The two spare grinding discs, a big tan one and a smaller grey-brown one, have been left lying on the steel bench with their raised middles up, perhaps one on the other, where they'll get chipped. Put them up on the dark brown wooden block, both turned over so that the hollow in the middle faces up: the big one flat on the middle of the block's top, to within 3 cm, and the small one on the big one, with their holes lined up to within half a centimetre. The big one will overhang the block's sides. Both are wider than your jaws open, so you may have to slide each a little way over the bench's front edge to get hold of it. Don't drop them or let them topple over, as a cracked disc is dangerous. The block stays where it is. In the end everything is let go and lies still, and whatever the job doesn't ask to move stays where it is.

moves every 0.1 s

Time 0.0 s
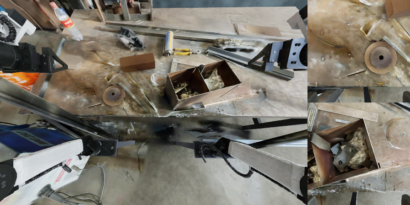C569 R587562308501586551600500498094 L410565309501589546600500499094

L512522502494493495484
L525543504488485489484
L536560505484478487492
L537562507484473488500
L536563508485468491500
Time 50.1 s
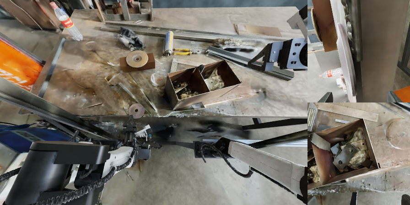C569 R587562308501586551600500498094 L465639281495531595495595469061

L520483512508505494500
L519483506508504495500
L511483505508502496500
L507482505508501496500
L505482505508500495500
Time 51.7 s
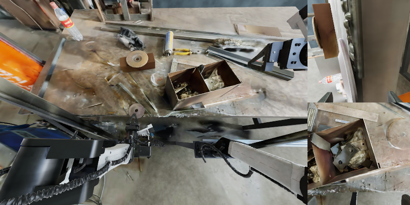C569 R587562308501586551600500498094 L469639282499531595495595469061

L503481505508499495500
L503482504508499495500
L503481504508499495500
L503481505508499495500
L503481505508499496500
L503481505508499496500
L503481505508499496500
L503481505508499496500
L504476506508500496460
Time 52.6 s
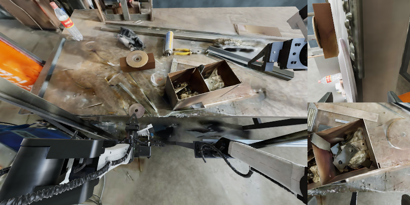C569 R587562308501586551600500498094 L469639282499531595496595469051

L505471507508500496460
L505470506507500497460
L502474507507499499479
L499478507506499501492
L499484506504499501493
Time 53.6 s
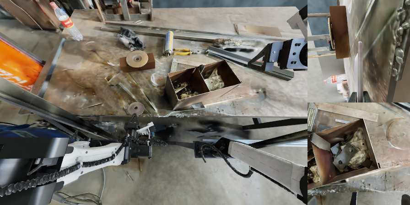C569 R587562308501586551600500498094 L471628283501527596499596473007

L500449503503499500494
L500439504503498498494
L498434506502496497494
L496442514500492490494
L494450521498488482494
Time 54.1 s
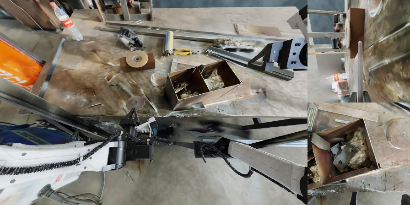C569 R587562308501586551600500498094 L473608285500529596512595472007

L494460527497484474494
L499464528497483467494
L503466529497482461494
L504466530498482457494
L506465532500482454494
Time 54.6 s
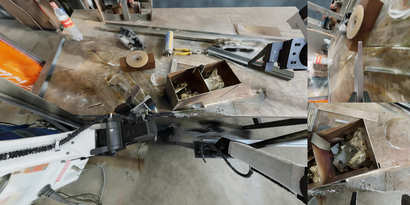C569 R587562308501586551600500498094 L471599297489537592550582472007

L508464533501481452494
L510464534503481449494
L512463535504481448494
L512466536506481448494
L513468537506481448494
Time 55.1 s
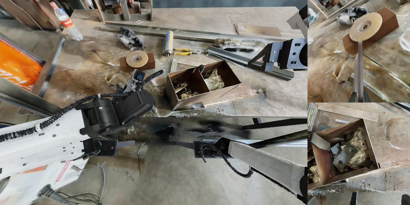C569 R587562308501586551600500498094 L471590309487544589589545490007

L513471539507481449494
L513473540508481449494
L513473541509481449494
L513472542511481448494
L513472544512481447494
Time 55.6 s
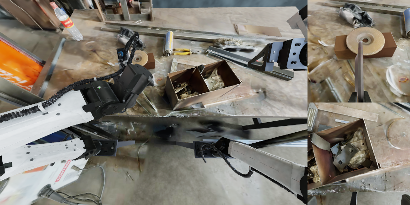C569 R587562308501586551600500498094 L472587322488547587599496516007

L512473545514481447494
L511473547515482447494
L510473548516482447494
L509472549518483446494
L509471549519483446494
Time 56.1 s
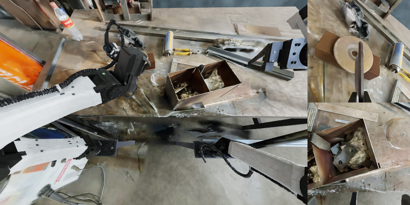C569 R587562308501586551600500498094 L472587337489545589577447536007

L507472550521484446494
L507471551522485447494
L505471551524486447494
L504470551525486448494
L503473546525489453494
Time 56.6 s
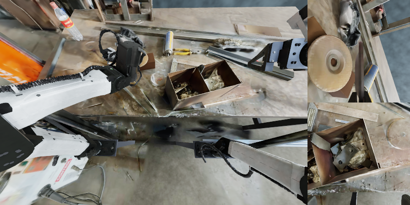C569 R587562308501586551600500498094 L470590353490536593532413537007

L503477542524491459494
L504484534521494469494
L504492528517497477494
L503500523514499484494
L502506520512500488494
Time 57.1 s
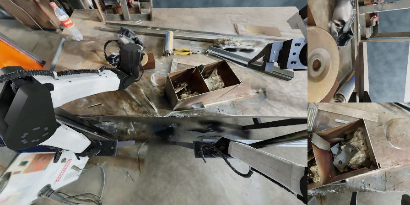C569 R587562308501586551600500498094 L470596363491528596506404528007

L501511518511500491494
L501513518510500492494
L501502514510500492494
L501490511510500492494
L500481508510500493494
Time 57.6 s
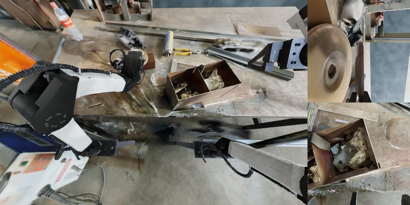C569 R587562308501586551600500498094 L470606366491527596505404528007

L500479508510500493494
L500481507509500494494
L500482507509500494494
L499483507508500494494
L499483506508500495494
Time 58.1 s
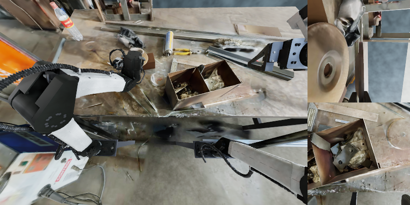C569 R587562308501586551600500498094 L471605366491526596503404526007

L499484506508500495494
L499484506508500495494
L499484506508500495494
L499484506508500495494
L499484506508500495494
L500485505507500495494
L500487505506500496494
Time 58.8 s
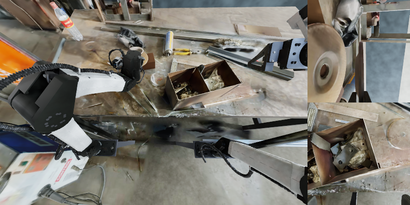C569 R587562308501586551600500499094 L470604366491524597502403525007

L501488504506500496494
L501488504506500496494
L501487504506500496494
L500488504506500496494
L501488504506500496494
L501487504506500496494
L500488504506500496494
L501488504506500496494
L500488504506500496494
L500488504506500496494
L499496503506500496494
L498505502506500496494
L498511501506500496494
L498514502506500496494
L498508503506500496494
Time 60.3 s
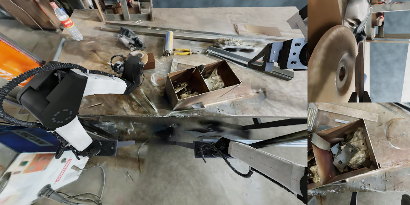C569 R587562308501586551600500499094 L469611365491526596503404526007

L499501505507500495494
L500497505508500495494
L500500505507500496494
L500499504506500496494
L500498503505500497494
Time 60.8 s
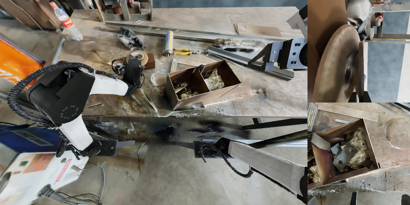C569 R587562308501586551600500499094 L469613366492523597501403523007

L499497503504500498494
L499497502504500498494
L499497502503500498494
L499497502503500498494
L499497503503500498494
L499497503503500498494
L499497503503500498494
L499497503503500498494
L499497503503500498494
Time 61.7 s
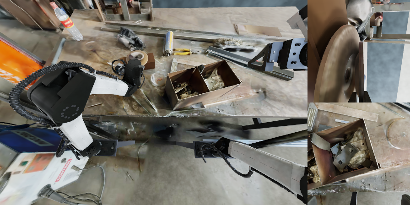C569 R587562308501586551600500499094 L469613366492522597500402522007

L499497502503500498494
L500496502503500498494
L500496501
L501496501
L501496501
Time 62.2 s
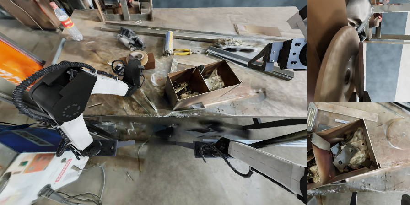C569 R587562308501586551600500499094 L469614366492521597500402521007

L501496500
L501496500
L501496500
L501496500
L501496501
L501496501
L501497500
L501497500
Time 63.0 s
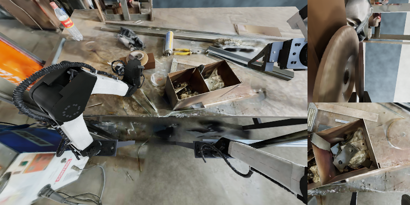C569 R587562308501586551600500499094 L469613366492520598499402520007

L501497500
L501498500
L502498501
L504498502
L504498502
L504496502
L504496502
L503496502
L503496502
L503496502
L504496502
L504496502
L503496502
L502496502
L502496502
L503496502
L503496502
L503495502
L502496502
L502495502
L502496502
L503496502
L503496502
L502496502
L502496502
L503496502
L503496502
L502496502
L502496502
L504495502
L506494502501501499494
L505494503
L504494503
L504494503
L505494503
L505494503
L504494503
L504494503
L504494503
L504494503
L504494503
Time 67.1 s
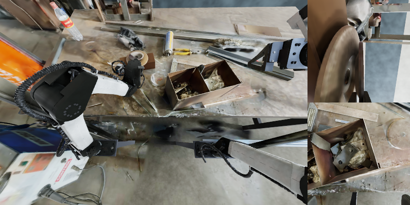C569 R587562308501586551600500499094 L469613366492520598499402520007

L504494503
L503496502
L502499501
hold
hold
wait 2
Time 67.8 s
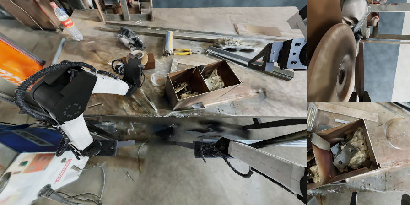C569 R587562308501586551600500499094 L470612367492519598498402519007

hold
hold
L501502499
L500503499
L500502499
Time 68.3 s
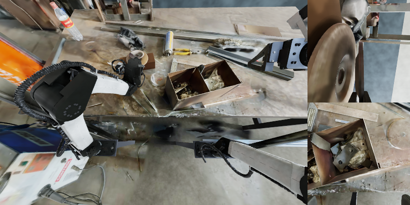C569 R587562308501586551600500499094 L470612367492519598498402519007

hold
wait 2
L501501499500500501514
L500501499500500501512
L500501499500500501509
hold
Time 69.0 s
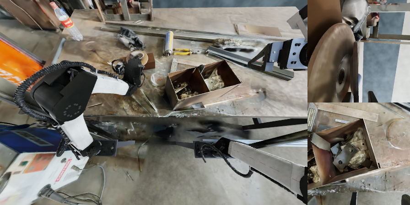C569 R587562308501586551600500499094 L470612367492519598498402519018

hold
hold
L501503492499501501500
L502505485498502502500
L502507478497503503500
L501506474497504503500
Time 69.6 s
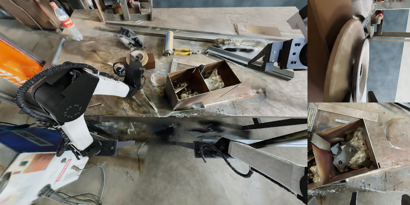C569 R587562308501586551600500499094 L471615364494521597500402521018

L499498474498503502500
L499500472497504503500
L499500479497503502500
L498500486498502502500
L497500492
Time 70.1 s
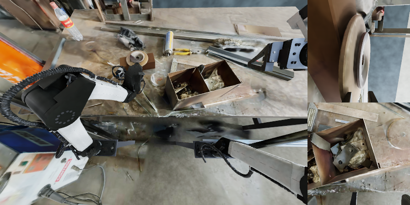C569 R587562308501586551600500499094 L472615358497522597501403522018

L497500492
L497500492
L496500492
L497500492
L497500492
L496500492
L496500492
L497500492
L496500492
L496500492
L496500492
L497500492
L496500492
L497499494
L498500495
L498500495
L498500495
L498499495
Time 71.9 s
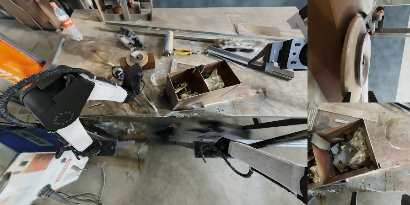C569 R587562308501586551600500499094 L471615357497523597502403523018

L498499495
L498499497
L499499498
L499499498
L499486499501500500488
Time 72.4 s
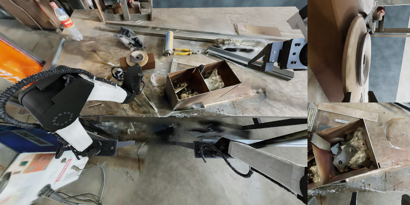C569 R587562308501586551600500499094 L471615357497523597502403523014

L499473500503500498488
L500466509498503500500
L501464519494506502500
L502471531486508505500
L500481538479510508500
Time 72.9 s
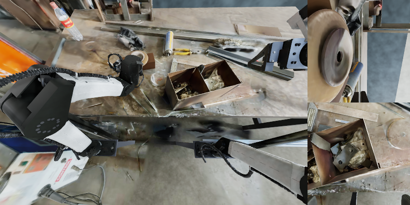C569 R587562308501586551600500499094 L473604363502527596503404527002

L499494538472511510500
L500504534468513510500
L501519531465513509500
L501539528460513509500
L499551523458512507500
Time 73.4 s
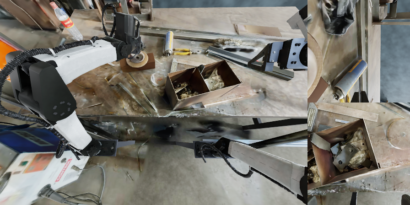C569 R587562308501586551600500499094 L475593383512552585512414550002

L498551519459512505500
L496548508466509504500
L495547500473507503500
L494549491479504504500
L496544494485502503500
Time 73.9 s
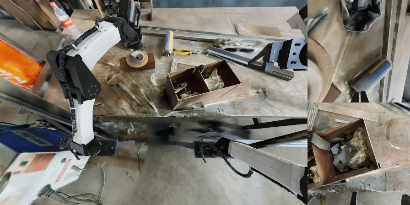C569 R587562308501586551600500499094 L475604390518574565519433571002

L496537496490501502500
L495529501494500502500
L495525502497500501500
L494527502497500501500
L494526502497500501500
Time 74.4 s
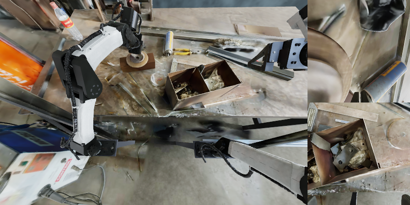C569 R587562308501586551600500499094 L475612388517578559520438576002

L495515505
L496508508
L496509508
L495509507
L495509507
L495509507
L495509507
L495509507
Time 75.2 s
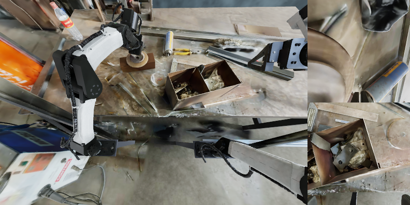C569 R587562308501586551600500499094 L475612388518578560521438576002

L495509506
L496510505
L496510505
L496510505
L496510505
L496510505
L496510505
L496510505
L496510505
L497509504
L498506503
